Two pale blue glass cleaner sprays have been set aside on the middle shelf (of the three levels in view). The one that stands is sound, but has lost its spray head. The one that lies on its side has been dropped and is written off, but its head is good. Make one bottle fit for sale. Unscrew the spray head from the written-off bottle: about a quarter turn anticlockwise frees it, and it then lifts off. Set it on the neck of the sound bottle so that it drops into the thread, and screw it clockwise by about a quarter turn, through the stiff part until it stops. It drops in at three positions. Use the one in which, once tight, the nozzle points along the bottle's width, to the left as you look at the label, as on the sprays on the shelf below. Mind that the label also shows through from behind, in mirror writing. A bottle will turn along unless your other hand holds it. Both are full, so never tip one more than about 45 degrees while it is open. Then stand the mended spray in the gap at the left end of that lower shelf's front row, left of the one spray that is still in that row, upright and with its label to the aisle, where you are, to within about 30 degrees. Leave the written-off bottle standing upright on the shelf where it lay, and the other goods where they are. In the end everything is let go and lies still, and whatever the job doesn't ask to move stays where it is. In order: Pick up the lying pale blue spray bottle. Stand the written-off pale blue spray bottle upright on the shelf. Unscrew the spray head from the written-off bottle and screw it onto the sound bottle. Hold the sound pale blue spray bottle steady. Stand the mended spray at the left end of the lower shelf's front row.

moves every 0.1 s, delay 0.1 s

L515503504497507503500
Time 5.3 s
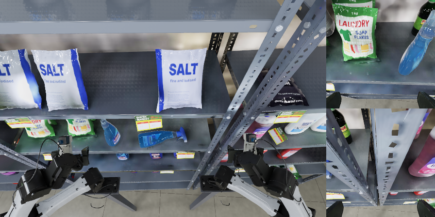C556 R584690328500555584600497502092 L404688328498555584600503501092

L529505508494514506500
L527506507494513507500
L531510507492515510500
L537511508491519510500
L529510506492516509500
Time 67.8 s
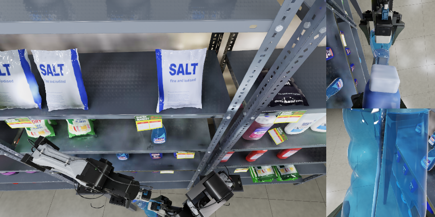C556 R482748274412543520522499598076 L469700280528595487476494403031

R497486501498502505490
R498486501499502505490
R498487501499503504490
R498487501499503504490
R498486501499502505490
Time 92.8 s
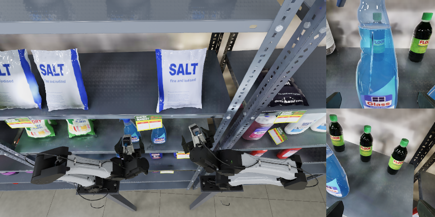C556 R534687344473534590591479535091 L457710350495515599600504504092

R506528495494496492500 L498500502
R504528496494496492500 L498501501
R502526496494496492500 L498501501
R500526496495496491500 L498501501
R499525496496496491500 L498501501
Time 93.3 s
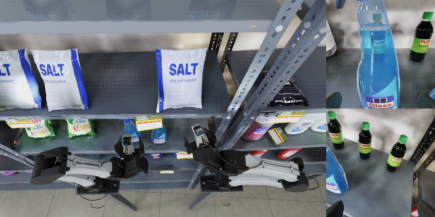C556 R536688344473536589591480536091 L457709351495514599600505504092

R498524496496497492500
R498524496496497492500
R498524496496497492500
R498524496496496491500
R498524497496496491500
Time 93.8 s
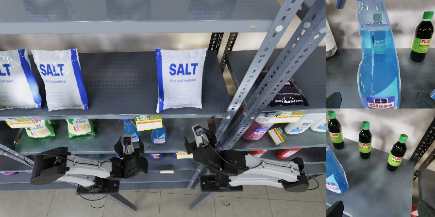C556 R536689344473537589591479536091 L456709351495514599600505505092

R498519497497497493500
R498517497497497493500
R498516498497497493500
R498516498498497494500
R498516498498497494500
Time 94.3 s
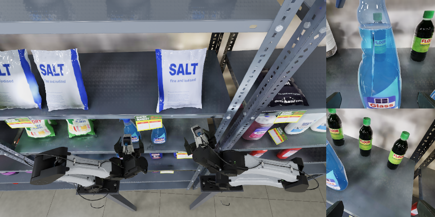C556 R536690344473538588590479537091 L456710351495514599600506504092

R499515498498498493500
R499514498498498494500
R498513498498498494500
R498513498498498494500
R498513498498498494500
R499513498498498494500
R499513498498498494500
R498511498498498496500
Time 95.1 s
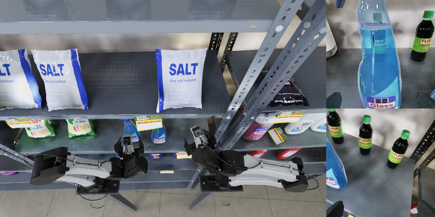C556 R536691344473539588590477537091 L456710351495514599600506504092

R498511498498498496500
R498511498498498496500
R498511498498498496500
R498511498498498496500
R498511498498498496500 L499495510500503496500
R499510498498498496500 L499491519500505493500
R500506499499498498500 L497494516498507503500
R500503499 L502505514497508512500
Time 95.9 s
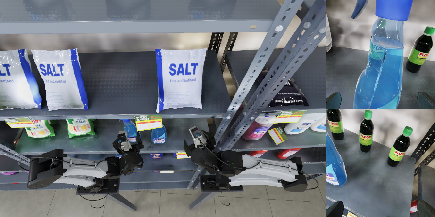C556 R536694343473541587589475539091 L454706356496512599599490505092

L506507514497507510500
L507508512497505509500
L507510510497505509500
L507508509498505507500
L505508509498504506500
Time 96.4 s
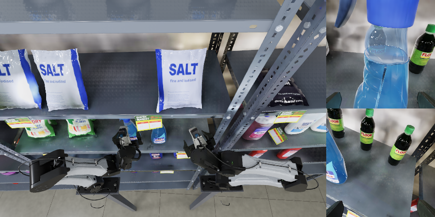C556 R536694343473542587588475540091 L455706361499513599600494502092

L505508508497504506500
L505507507498504506500
L506506507498504505500
L506506507498503505500
L506506504498503504500
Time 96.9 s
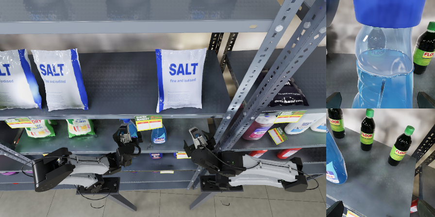C556 R536694343473542587588475540091 L454707364499514599600498501092

L506504503499503503500
L506502502499503502500
L505503501499502503500
L505503500499502502500
L504503500499502502500
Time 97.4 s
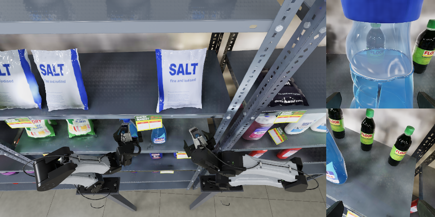C556 R536694343473541587588475540091 L455708365500514599600499500092

L504503500
L504503500
L504503500
L504503500
L504503500
L504503500
L504503500
L503503500
L503503500
L503502500
L503503500
L503503500
L503503500
L503503500
L503502500
L503501500
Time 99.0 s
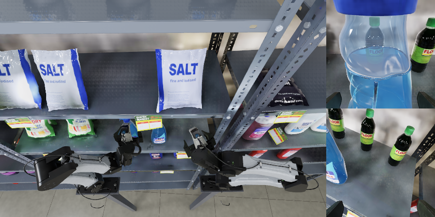C556 R536694343473541587588475540091 L455708365501514599600500499092

L502501500
L502501500
L502501500
L502501500499500501460
L502501500499500501460
L502500500500500501460
L503500500500501500460
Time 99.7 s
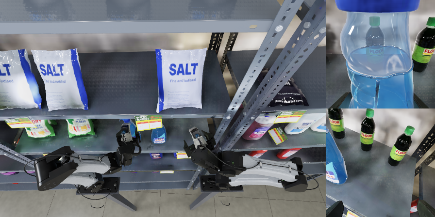C556 R536694343473541587588475540091 L455708365501515599600500499067

L503500500499501501460
L503500500499501501460
L503500500
L503500500
L503500500
L503500500
L503488499
L503476498
L502464494
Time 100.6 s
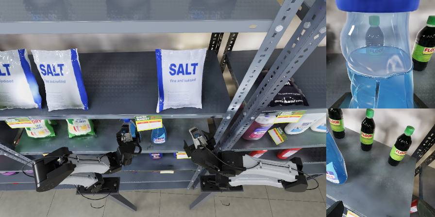C556 R536694343473541587588475540091 L455708364501518598600505498066

L503455492504499496490
L498451492505499492490
L490448495505497489490
L476451499504495487490
L468457502502495486490
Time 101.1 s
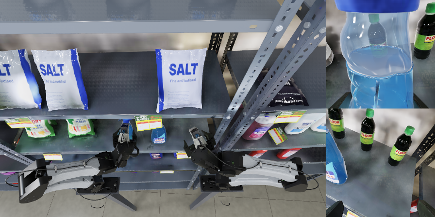C556 R536694343473541587588475540091 L450704359503526597599515493066

L478461505503496486490
L477463505503497487490
L474465503501498489490
L473465503502498490490
L474461501504499490490
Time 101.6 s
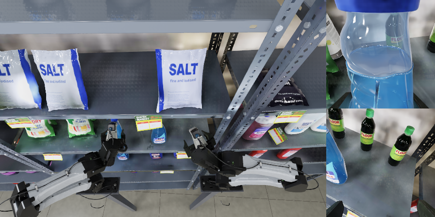C556 R536694343473541587588475540091 L435705359498536593599512498066

L473461498504500491490
L478462498505500492490
L480461495506501493490
L479461492506502494490
L476463488506501496490
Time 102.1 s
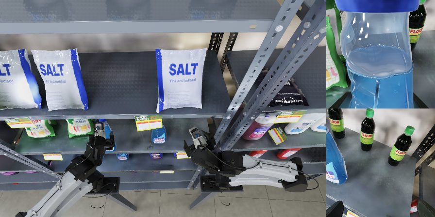C556 R536694343473541587588475540091 L422706355495545589600509501066

L479460488508502497490
L485458489509503498490
L488458490509504500490
L492458491509505501490
L493457492510505503490
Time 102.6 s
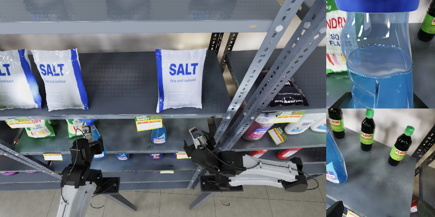C556 R536694343473541587588475540091 L410706348489552585599507508066

L495457494511505505490
L496457496511506506490
L495459497510506507490
L495460498510506508490
L495462501509508509490
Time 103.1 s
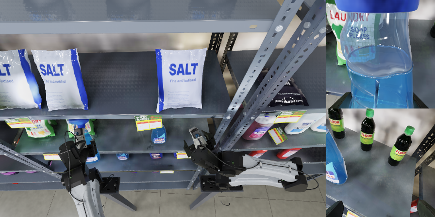C556 R536694343473541587588475540091 L403704343483554582599509515066

L494464502508508510490
L490464504508509511490
L487464505508510512490
L479465506507512513490
L474467508507513514490
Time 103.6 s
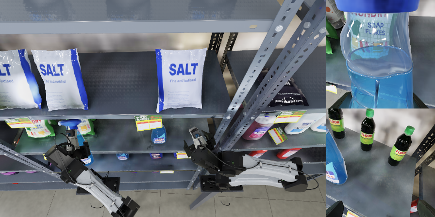C556 R536694343473541587588475540091 L394704341480558579598509519066

L469470508507514515490
L466472507508515516490
L469471508508513517490
L467473506509512518490
L465476504509510517490
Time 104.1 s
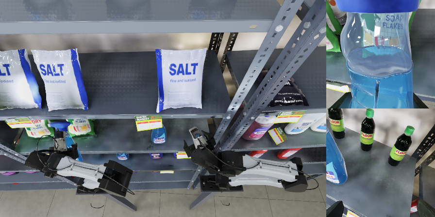C556 R536694343473541587588475540091 L381707339485560578599510512066

L461478502509509517490
L458480501509508516490
L457481500509506516490
L454480499510505517490
L465476502510505515490
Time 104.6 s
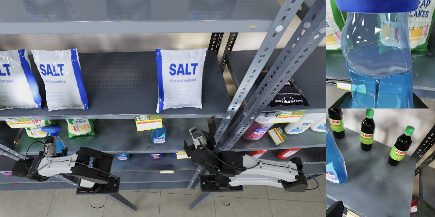C556 R536694343473541587588475540091 L366712335483560578598515510066

L464476502510504514490
L459476502511503513490
L450478499511502513490
L462476501511502512490
L462477501511502512490
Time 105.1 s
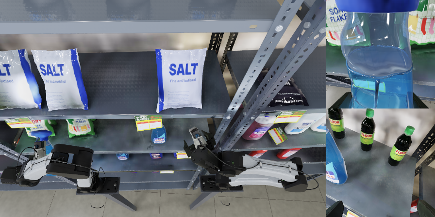C556 R536694343473541587588475540091 L353716332479557579598518512066

L458478500512501512490
L450481498512501512490
L462478500511501511490
L463479501512502510490
L459481501513501510490
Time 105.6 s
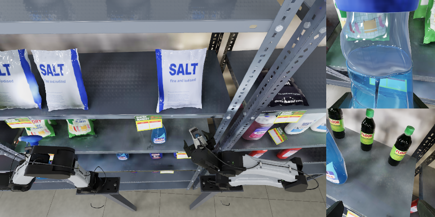C556 R536694343473541587588475540091 L342720329475554581597521516066

L451486498514500510490
L463482500513501509490
L466485502514501507490
L464489503515502507490
L457494502516502506490
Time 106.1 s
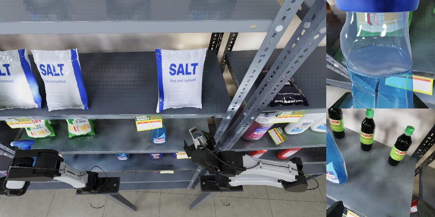C556 R536694343473541587588475540091 L328727327471548583595523521066

L468489502514502505490
L472491504514502505490
L471494505516503506490
L467502505517503505490
L477496504514504504490
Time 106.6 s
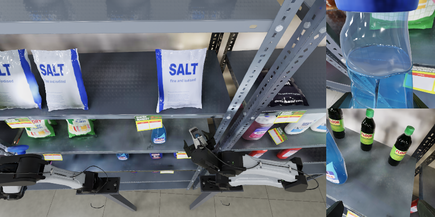C556 R536694343473541587588475540091 L318738326468541586595521525066

L481498505514504503490
L480500506515504505490
L477508506516505504490
L485501506514505502490
L489503507513505502490
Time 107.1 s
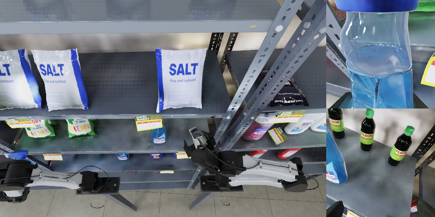C556 R536694343473541587588475540091 L313752327469536588595515528066

L487503507514505504490
L486511508514505503490
L492505507513506501490
L495507508512506500490
L494507508513506503490
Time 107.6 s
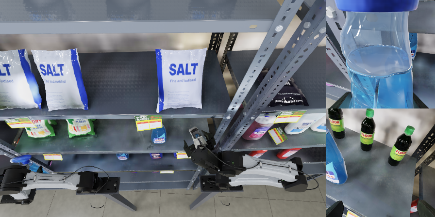C556 R536694343473541587588475540091 L311764327469532590595509530066

L492511508512506505490
L496506508512506502490
L499504507511506501490
L498499507511506502490
L497497506510506504490
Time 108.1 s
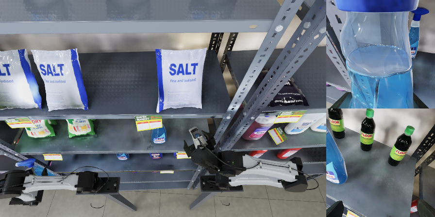C556 R536694343473541587588475540091 L310776327468527591595507532066

L498495506510506504490
L499493506509506503490
L498491506509506503490
L497489506508506504490
L497489506508507505490
